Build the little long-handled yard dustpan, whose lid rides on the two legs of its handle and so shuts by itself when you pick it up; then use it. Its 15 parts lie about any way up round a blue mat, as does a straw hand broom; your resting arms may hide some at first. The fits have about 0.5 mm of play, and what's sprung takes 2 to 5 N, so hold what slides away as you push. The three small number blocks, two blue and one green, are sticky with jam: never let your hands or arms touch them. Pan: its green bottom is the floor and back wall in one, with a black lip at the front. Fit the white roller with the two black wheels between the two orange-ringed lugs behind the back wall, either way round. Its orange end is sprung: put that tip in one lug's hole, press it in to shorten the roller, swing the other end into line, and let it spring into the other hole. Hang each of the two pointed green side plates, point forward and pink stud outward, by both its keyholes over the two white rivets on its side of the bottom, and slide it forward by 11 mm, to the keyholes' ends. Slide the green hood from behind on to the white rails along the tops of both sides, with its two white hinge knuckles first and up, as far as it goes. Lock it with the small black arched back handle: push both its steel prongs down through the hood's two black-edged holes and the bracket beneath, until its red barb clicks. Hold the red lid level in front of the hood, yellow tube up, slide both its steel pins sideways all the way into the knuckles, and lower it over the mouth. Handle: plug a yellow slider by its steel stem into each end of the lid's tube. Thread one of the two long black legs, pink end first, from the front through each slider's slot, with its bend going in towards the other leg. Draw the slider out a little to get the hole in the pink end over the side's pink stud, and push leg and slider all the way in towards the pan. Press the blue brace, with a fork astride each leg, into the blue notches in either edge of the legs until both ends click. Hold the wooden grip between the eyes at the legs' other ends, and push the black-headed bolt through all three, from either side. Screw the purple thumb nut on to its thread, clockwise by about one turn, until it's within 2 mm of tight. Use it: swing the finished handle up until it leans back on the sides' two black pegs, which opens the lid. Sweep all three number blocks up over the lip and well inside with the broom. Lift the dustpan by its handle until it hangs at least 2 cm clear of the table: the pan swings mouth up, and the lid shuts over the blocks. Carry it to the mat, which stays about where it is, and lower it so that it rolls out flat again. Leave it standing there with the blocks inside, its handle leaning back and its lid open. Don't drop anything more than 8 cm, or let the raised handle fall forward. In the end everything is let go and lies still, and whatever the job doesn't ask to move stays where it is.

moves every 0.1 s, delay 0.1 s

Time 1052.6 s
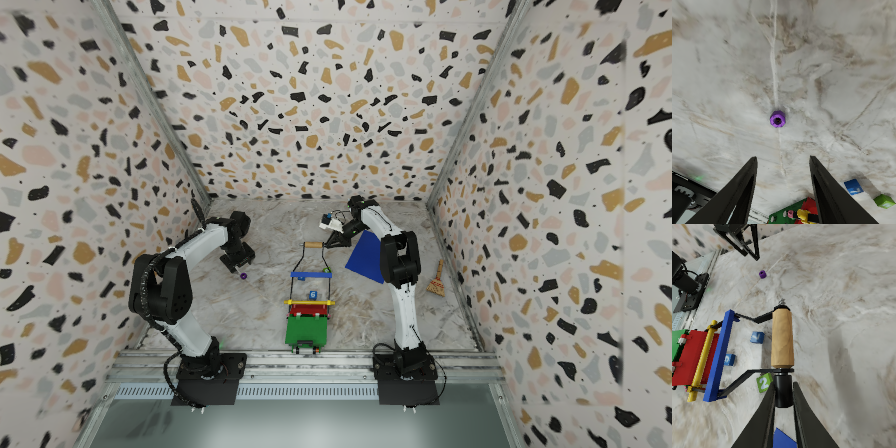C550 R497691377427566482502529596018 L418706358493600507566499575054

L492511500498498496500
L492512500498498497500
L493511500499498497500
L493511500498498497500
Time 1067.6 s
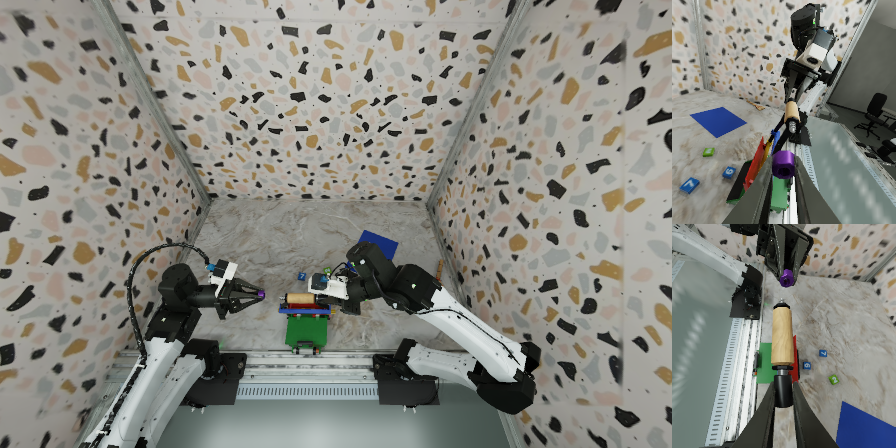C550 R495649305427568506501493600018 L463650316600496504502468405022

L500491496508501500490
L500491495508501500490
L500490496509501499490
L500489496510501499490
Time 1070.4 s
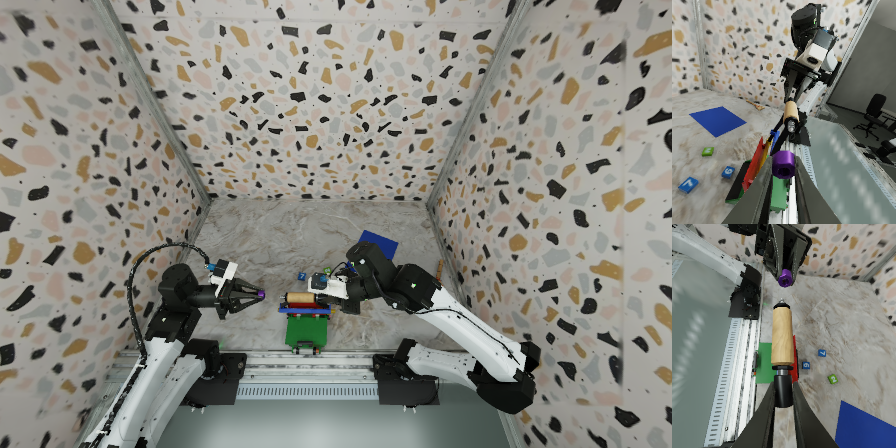C550 R495649305427568507502492600018 L463650316600496504502467406023

L500490496509501500490
L500489496510501499490
L500488496510501499490
L500488496510501499490
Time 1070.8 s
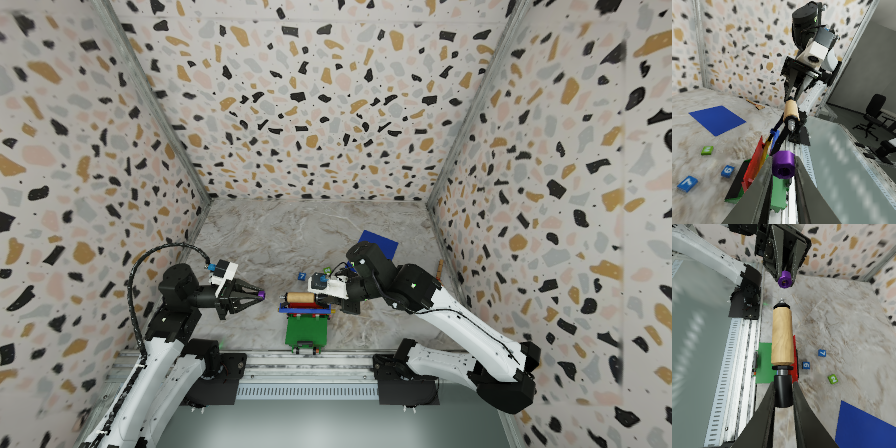C550 R495649305427568507502492600018 L463650315600497504502467406023

L500490496510501500490
L500491496509501500490
L500491495509501500490
L500489496510501499490
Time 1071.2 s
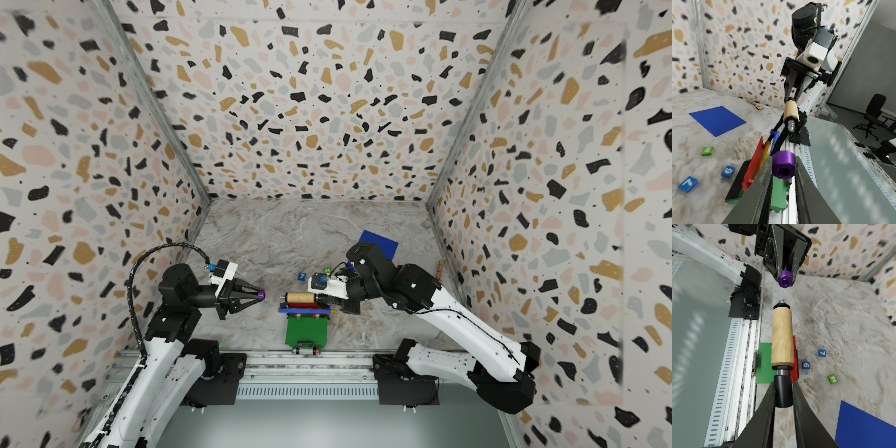C550 R495649305427568507502492600018 L463650315600497504502467406023

L500488496510501499490
L500489496510501499490
L500490496509501500490
L500491496509501500490
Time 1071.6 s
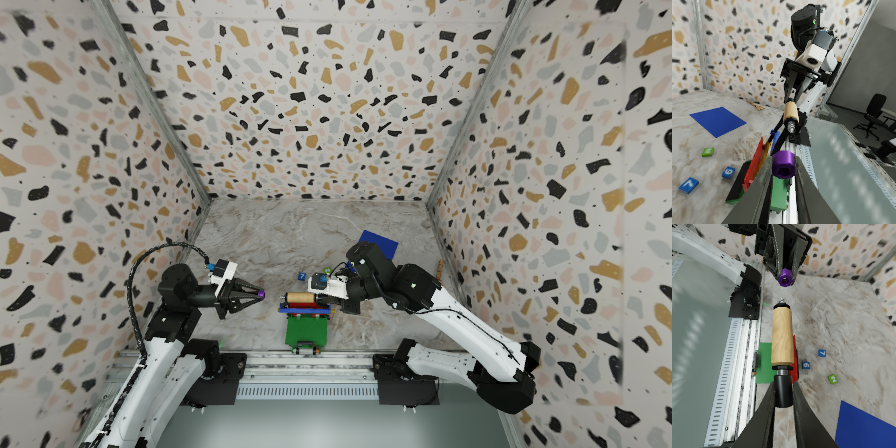C550 R495649305427568507502492600018 L463650316600496504502467405023

L500491495509501500490
L500490496510501500490
L500489496510501499490
L500488496510501499490
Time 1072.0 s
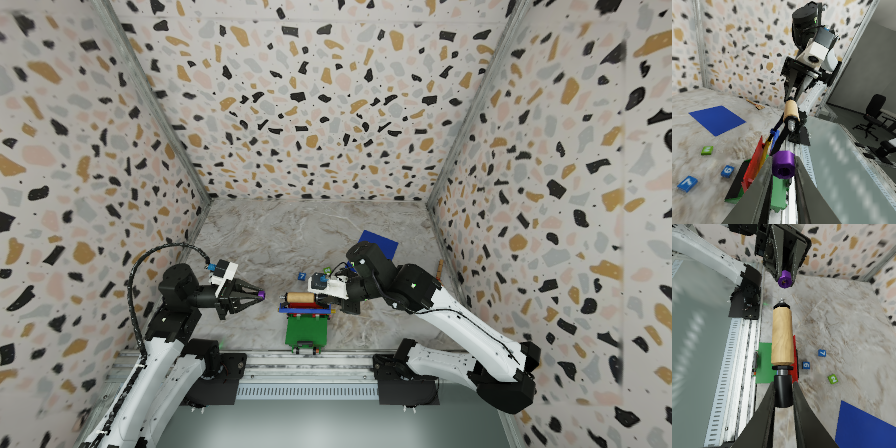C550 R495649305427568507502492600018 L463651315600497504502467406023

L500488496510501499490
L500490496509501500490
L500491496509501500490
L500491495509501500490
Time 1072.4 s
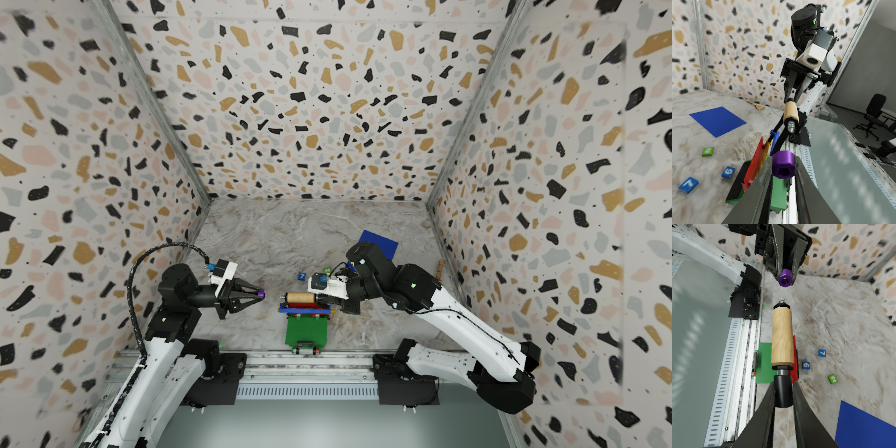C550 R495649305427568507502492600018 L463650315600496504502467406023

L500489496510501500490
L500489496510501499490
L500488496510501499490
L500488496510501499490
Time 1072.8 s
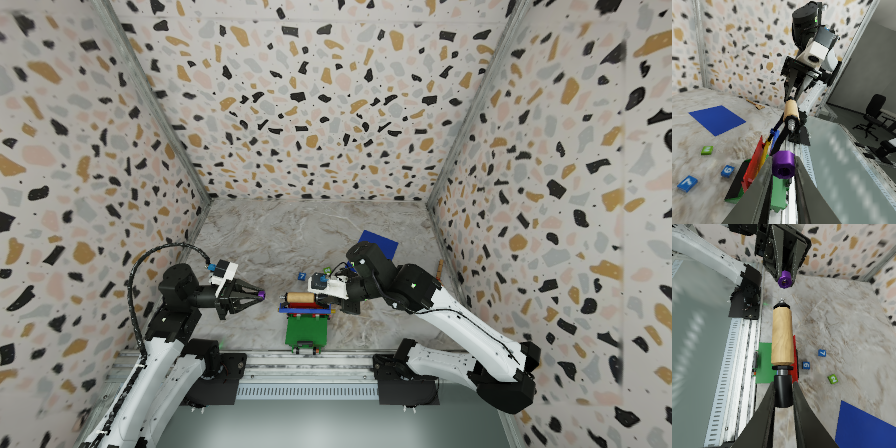C550 R495649305427568507502492600018 L463650315600497504502467406023

L500490496510501500490
L500491496509501500490
L500490496509501500490
L500489496510501499490
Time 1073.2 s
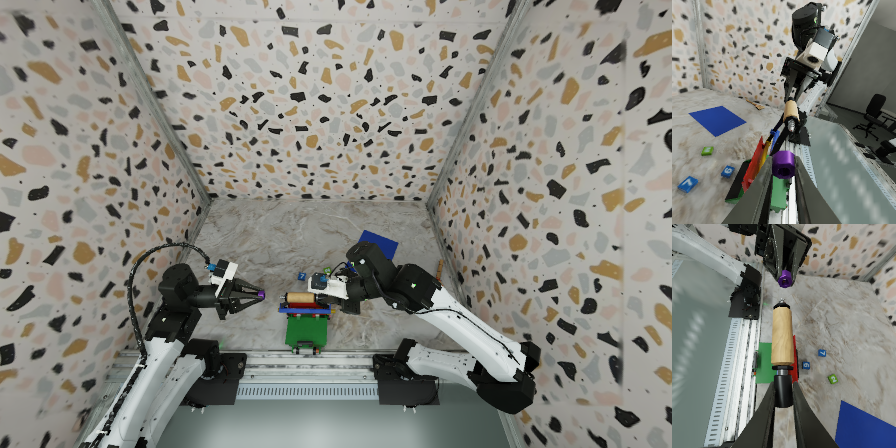C550 R495649305427568507502492600018 L463651315600497504502467406023

L500488496510501499490
L500489496510501499490
L500490496509501500490
L500491496509501500490
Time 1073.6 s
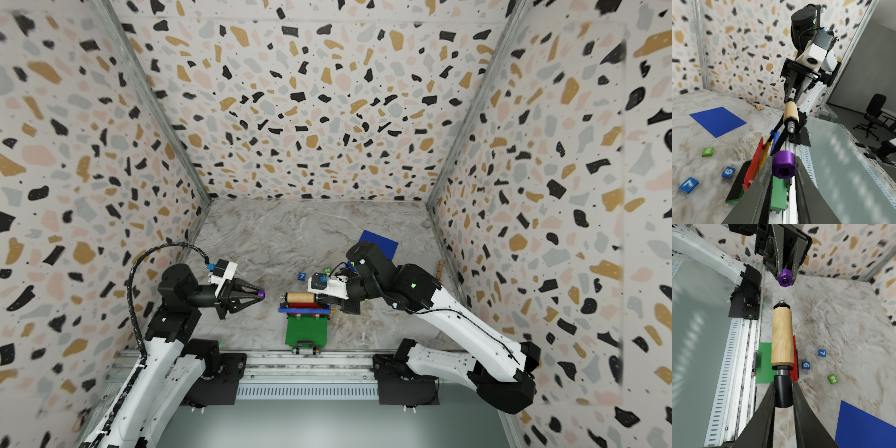C550 R495649305427568507502492600018 L463650316600496504502467406023

L500491495509501500490
L500489496510501500490
L500489496510501499490
L500488496510501499490
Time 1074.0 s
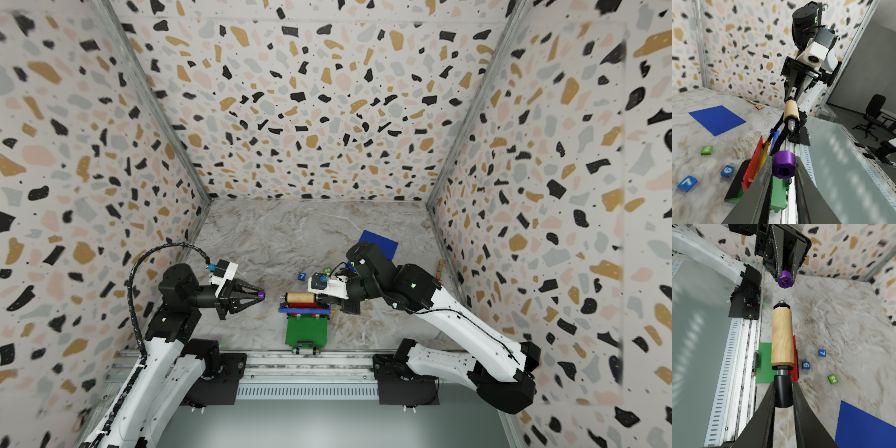C550 R495649305427568507502492600018 L463651315600497504502466406023

L500488496510501499490
L500490496510501500490
L500491495509501500490
L500491496509501500490
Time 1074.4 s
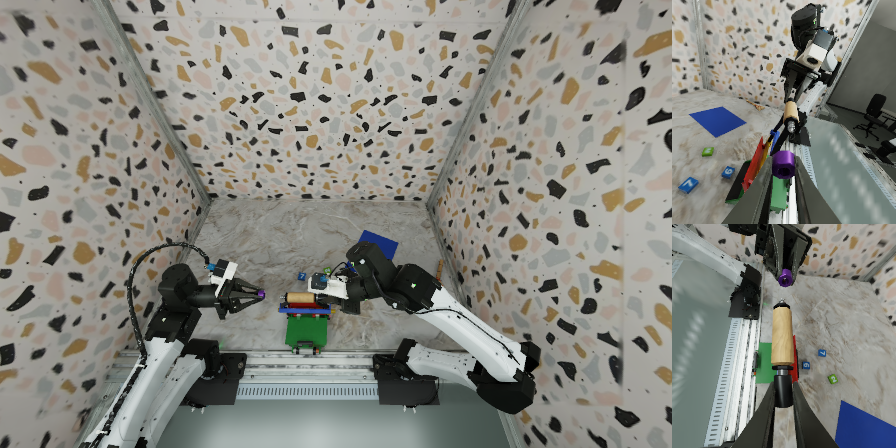C550 R495649305427568507502492600018 L463650315600496504502467406023

L500489496510501500490
L500489496510501499490
L500488496510501499490
L500488496510501499490
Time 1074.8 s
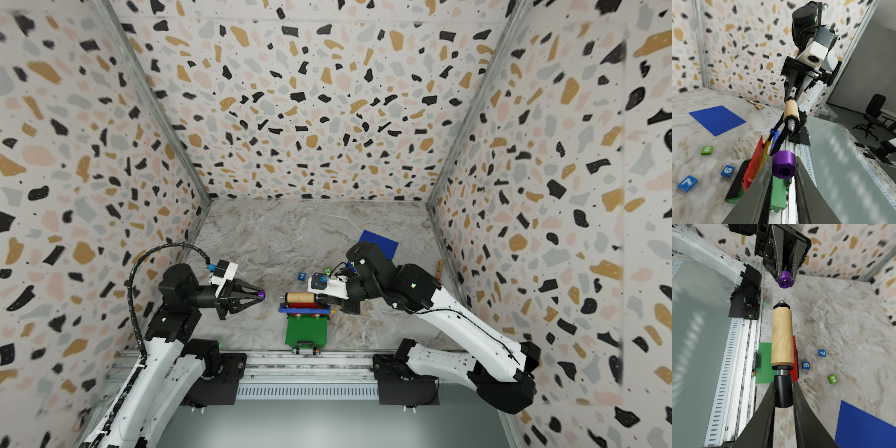C550 R495649305427568507502492600018 L463651315600497504502467406023

L500490496510501500490
L500490496509501500490
L500490496509501500490
L500489496510501499490
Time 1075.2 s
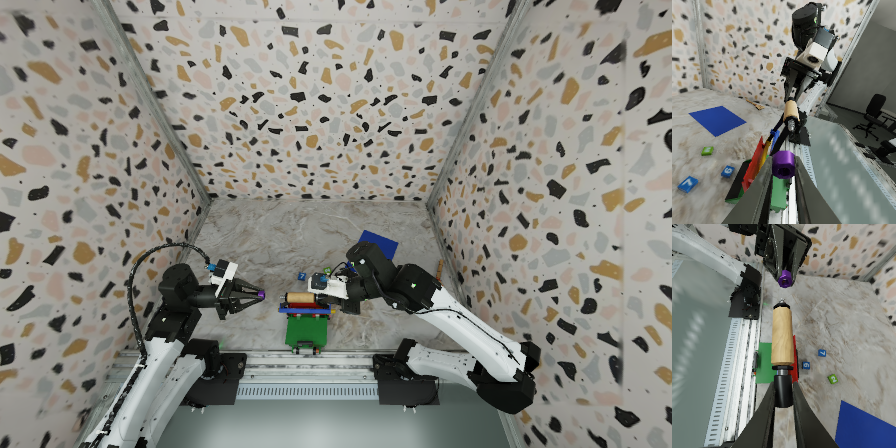C550 R495649305427568507502492600018 L463651315600497504502467406023

L500488496510501499490
L500488496510501499490
L500490496510501500490
L500491495509501500490
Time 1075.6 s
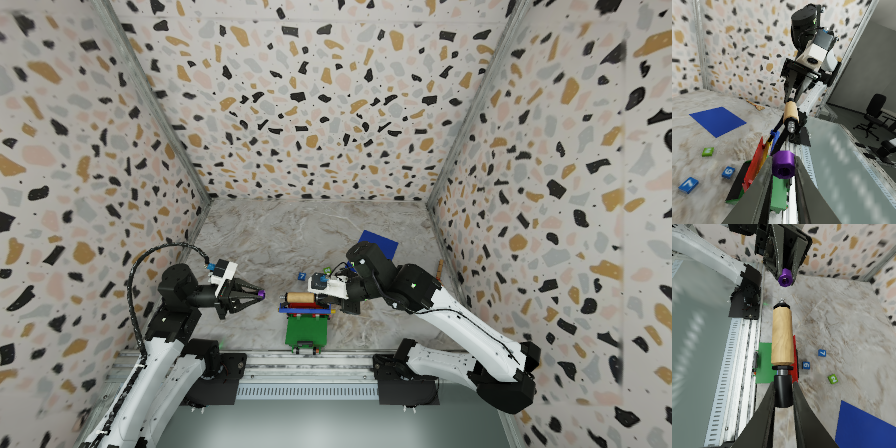C550 R495649305427568507502492600018 L463650316600496504502467406023

L500491495509501500490
L500489496510501500490
L500489496510501499490
L500488496510501499490
